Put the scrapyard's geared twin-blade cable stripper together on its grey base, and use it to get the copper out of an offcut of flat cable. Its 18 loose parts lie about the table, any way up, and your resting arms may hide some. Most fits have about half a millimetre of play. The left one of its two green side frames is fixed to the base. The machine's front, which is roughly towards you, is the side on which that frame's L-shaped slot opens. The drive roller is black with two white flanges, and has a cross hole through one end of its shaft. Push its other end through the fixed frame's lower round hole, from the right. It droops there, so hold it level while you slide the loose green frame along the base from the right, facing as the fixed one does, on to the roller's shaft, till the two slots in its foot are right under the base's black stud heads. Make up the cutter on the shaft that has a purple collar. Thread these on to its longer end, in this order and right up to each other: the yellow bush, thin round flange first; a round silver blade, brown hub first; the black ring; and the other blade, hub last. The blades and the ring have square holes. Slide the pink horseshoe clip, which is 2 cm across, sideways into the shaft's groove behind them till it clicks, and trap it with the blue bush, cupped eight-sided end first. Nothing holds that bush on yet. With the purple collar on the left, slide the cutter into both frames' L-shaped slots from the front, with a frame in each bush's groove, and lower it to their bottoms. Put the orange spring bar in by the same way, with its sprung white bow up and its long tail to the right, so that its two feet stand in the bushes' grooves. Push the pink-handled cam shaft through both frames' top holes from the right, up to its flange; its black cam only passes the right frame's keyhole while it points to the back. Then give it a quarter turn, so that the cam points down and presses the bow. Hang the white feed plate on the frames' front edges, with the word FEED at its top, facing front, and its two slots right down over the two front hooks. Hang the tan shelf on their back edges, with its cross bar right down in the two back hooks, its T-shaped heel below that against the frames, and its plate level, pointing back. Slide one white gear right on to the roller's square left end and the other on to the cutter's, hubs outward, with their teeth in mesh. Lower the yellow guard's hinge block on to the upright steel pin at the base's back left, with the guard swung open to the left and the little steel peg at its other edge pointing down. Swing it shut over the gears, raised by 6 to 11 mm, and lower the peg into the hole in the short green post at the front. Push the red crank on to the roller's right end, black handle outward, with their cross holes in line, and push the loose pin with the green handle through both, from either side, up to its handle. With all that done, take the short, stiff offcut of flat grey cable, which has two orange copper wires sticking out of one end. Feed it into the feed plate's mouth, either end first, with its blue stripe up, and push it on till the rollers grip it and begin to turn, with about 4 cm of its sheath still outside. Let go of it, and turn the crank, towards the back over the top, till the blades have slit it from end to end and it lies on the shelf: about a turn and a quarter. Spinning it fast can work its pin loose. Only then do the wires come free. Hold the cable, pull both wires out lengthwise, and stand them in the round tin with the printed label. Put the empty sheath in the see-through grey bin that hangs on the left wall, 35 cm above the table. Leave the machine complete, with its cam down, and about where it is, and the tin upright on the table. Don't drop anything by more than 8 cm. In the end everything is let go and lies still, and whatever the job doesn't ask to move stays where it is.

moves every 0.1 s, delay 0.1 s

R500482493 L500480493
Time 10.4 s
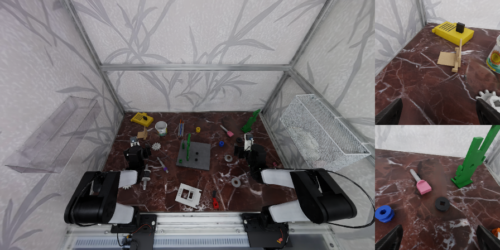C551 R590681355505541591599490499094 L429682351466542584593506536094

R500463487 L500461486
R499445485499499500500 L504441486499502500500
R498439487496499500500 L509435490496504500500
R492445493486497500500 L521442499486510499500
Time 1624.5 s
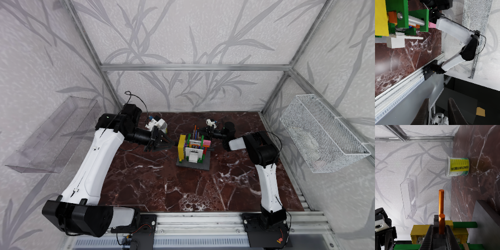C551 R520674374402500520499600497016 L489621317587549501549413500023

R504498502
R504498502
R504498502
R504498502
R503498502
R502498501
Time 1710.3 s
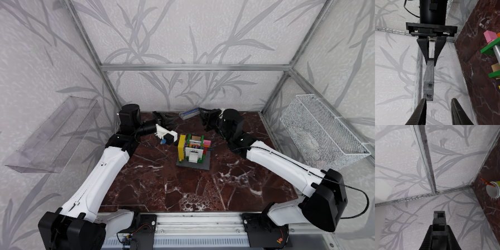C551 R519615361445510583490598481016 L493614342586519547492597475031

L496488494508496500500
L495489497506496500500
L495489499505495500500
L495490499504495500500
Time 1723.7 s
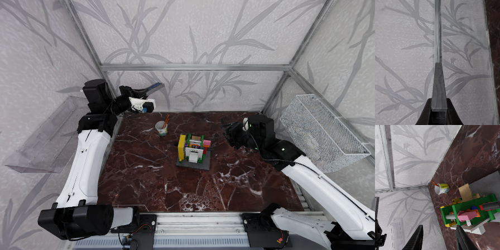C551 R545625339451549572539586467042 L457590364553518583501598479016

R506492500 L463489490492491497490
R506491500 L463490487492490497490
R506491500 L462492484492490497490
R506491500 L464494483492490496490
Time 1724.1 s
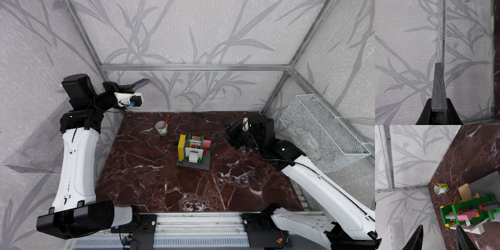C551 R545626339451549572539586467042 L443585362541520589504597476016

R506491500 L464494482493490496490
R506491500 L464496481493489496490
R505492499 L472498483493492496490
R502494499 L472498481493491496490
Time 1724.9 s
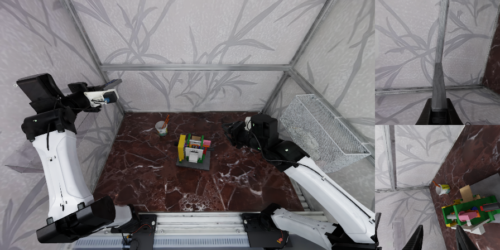C551 R546623339451547573538587469042 L422582355520524595513595473016

L478498477496492496490
L478496473496491496490
L478495469496490495490
L482494471497491496490
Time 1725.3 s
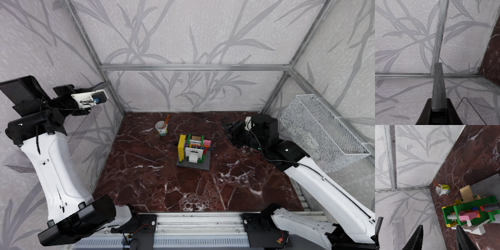C551 R546623339451547574538587469042 L411582350509527596518594472016

L482493468497490496490
L483494465497490495490
L486492467498491496490
L490493467498491496490
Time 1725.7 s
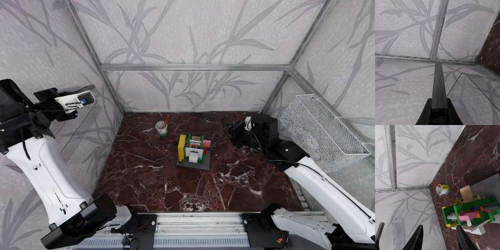C551 R546623339451547574538587469042 L400581342495529595524593473016

L495493469498493496490
L495493468498492496490
L497492471499493496490
L502494475499495496490
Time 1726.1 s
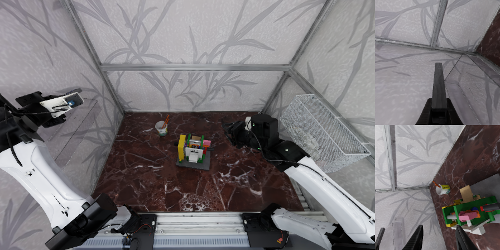C551 R546623339451547574538587469042 L394580335487531594528592474016

L504495478499496496490
L505495480500497497490
L506494482500497497490
L507494482500498497490
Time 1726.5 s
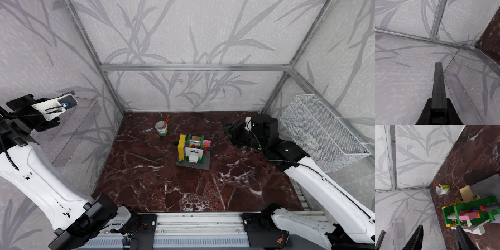C551 R546623339451547574538587469042 L392580332483532593530592474016

L507495483500498497490
L507495483500498497490
L509494486500499497490
L511494488
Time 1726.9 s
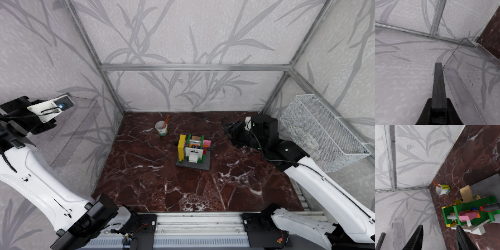C551 R546623339451547573538587469042 L390580330480532592531591475016

L512494490
L511496491
L511497491
L511496491
L511496491
L511496491
L511496491
L511496491
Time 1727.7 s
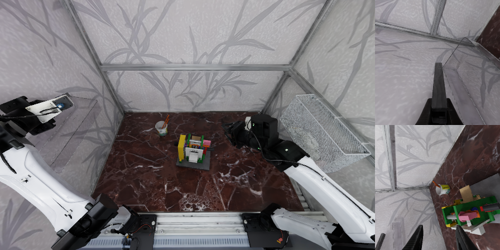C551 R546623339451547573538587469042 L391579329480533592532591475016

L511495492
L510495494
L510495494
L510495495
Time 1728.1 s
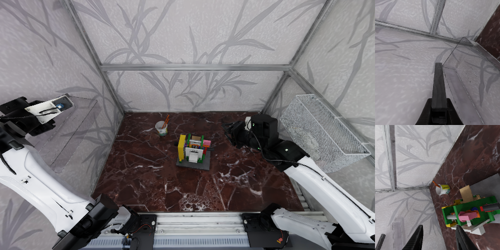C551 R546623339451547573538587469042 L391579329479533592532591474016

L510496495
L509496495
L509496495
L509496495
L509496495
L509496495
L509496496
L508496497
L505498499
hold
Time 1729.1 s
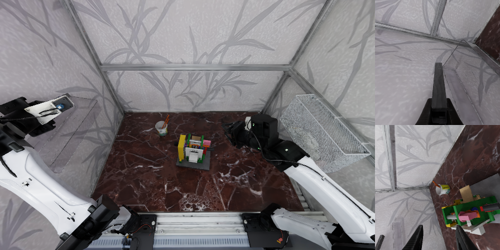C551 R546623339451547573538587469042 L393578327480532593532591475016

hold
hold
hold
hold
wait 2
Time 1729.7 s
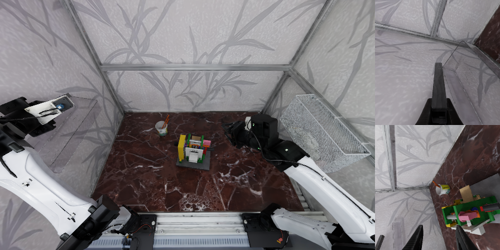C551 R546623339451547573538587469042 L393578327481532593533591475016

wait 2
L496508501498500499490
L492516502495500498490
L489524504493501497490
L486530505491501497490
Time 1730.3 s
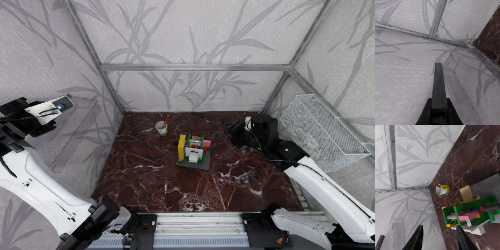C551 R546623339451547573538587469042 L393579327481534592534590474016

L484535506490501497490
L484537506489501497490
L483537505489501497490
L483535505490501498490
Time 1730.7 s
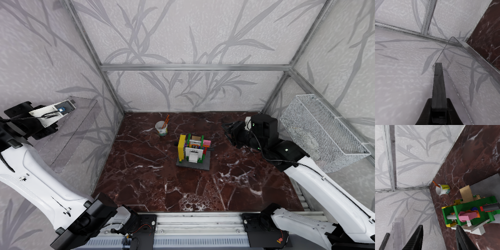C551 R546623339451547573538587469042 L390587329484541590537587467016

L486529503491500498490
L488526502492500499490
L490523502492500499490
L491520502494500500490
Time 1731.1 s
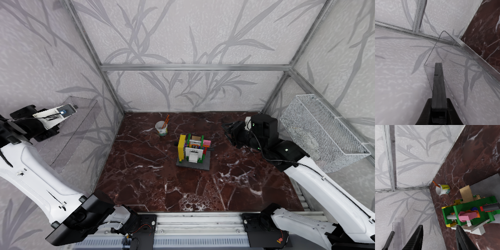C551 R546623339451547573538587469042 L388592329486546588538584462016

L491521502494500499490
L491521502494500499490
L491520502494500499490
L491522503493500499490
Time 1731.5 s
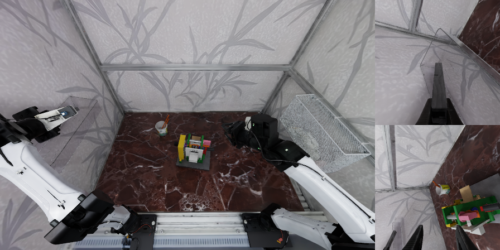C551 R546623339451547573538587469042 L388594330487548587538583460016

L491523503493500499490
L492523503493500499490
L493520502494500499490
L494517502495500499490
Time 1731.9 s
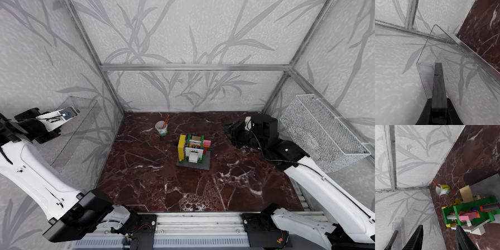C551 R546623339451547573538587469042 L387597330487551585539582457016

L494515502495500499490
L495515502495500499490
L495514502496500499490
L495513502496500500490
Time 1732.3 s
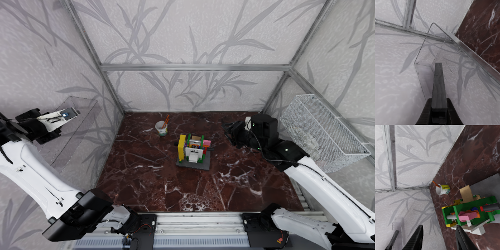C551 R546623339451547573538587469042 L386597330487552585540581457016

L495512502496500500490
L496512502496500500490
L496512502496500500490
L496512502497501500490
L496512502497501500490
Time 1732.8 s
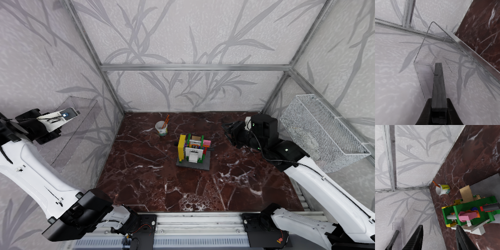C551 R546623339451547573538587469042 L386598330486552584540581457016

L496512502497501500490
L497510503497501500490
L497510503497501500490
L497510503497501500490
L496510502497501500490
L496510502
L496510502
L497510503497501500490
L497510503
L497510503497501500490
L496510502
L496510502
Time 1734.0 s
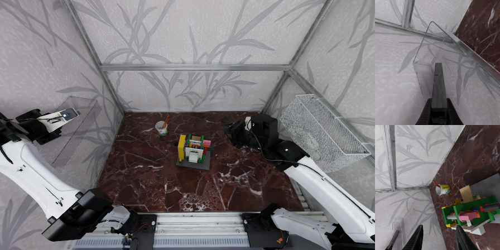C551 R546623339451547573538587469042 L386598330487552584540581456016

L496509502
L497509502
L497509502
L497508501
L497508501
L497508501
L497508502
L497508501
L497508501
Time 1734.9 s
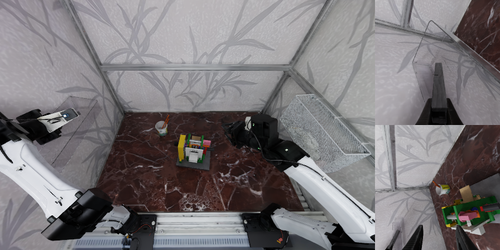C551 R546623339451547573538587469042 L386599330487553584540580456016

L498507501
L498506501
L498506501
L498506501
L498506501
L497506500
L498506501
L499505500
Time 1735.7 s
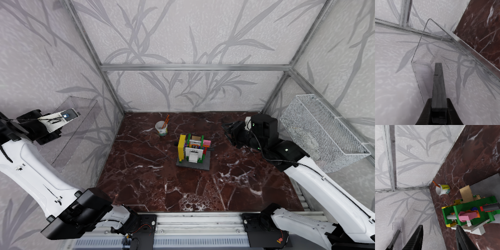C551 R546623339451547573538587469042 L385599330487554583540580455016

L499504500
L499503500
L500503500
L500503501
L500503500
L499502500
L499503500
L499503500499500499519
L500503500499500499519
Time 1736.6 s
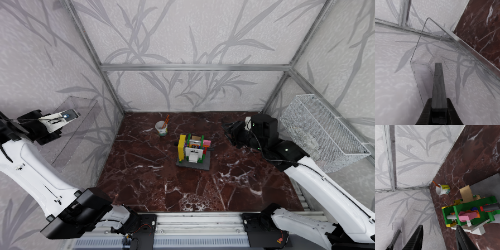C551 R546623339451547573538587469042 L385600330487554583539580455019

L500502501499500499515
hold
hold
hold
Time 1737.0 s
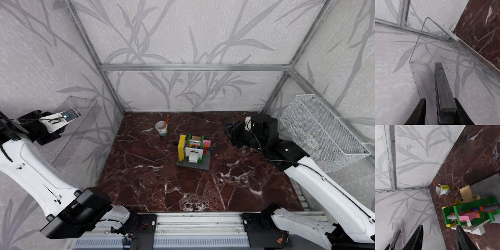C551 R546623339451547573538587469042 L385600330487555583540579454033

hold
hold
hold
hold
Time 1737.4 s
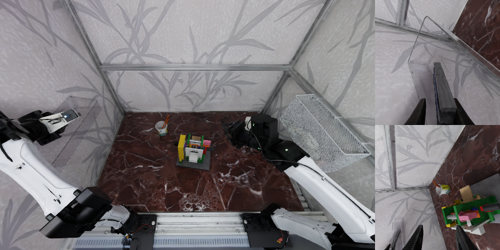C551 R546623339451547573538587469042 L385601330487555583541579454033

L501496495
L502494491
L502492487
L503491486
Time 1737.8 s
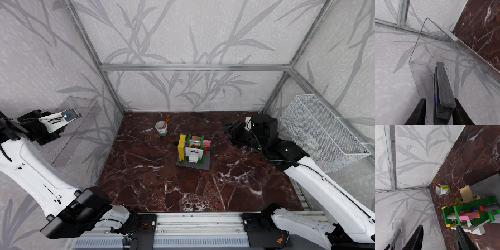C551 R546623339451547573538587469042 L386599329487555582540579454033

L504491485
L506492487502502499500
L510487488504502499500
L513481489506502499500
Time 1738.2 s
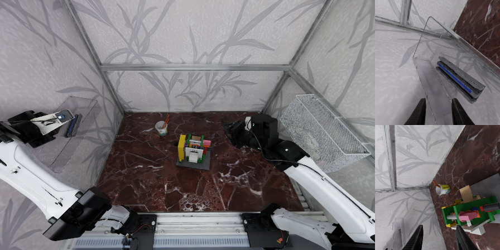C551 R546623339451547573538587469042 L385596325485555582540580455033

L519470489509502501500
L523464490511502501500
L526462490512502501500
L527460490513502500500
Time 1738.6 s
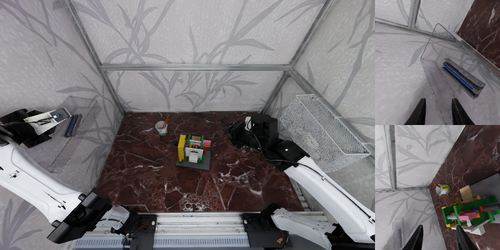C551 R546623339451547573538587469042 L389588322485548587537584460033

L526462490512502499500
L524465490512501499500
L518477493509501498500
L513488495506501497500
